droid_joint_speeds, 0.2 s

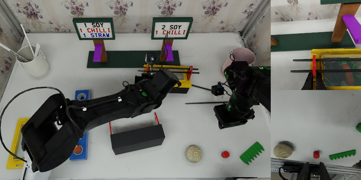R joints -1 88 63 -76 3 -12, 215 -312 99, -16 -3 -99, 21 -98 0, 17. L joints -53 124 88 -9 -44 -31, 419 -54 108, 86 1 -51, -2 -100 -5, 4. Camera 8 -9 717, 49 0 -87, 0 -100 0

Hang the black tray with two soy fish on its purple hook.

[0.00, 0.00, 0.00, 0.00, 0.00, 0.00, 0.79, 0.00, 0.00, 0.00, -0.02, 0.01, -0.01, 1.00]
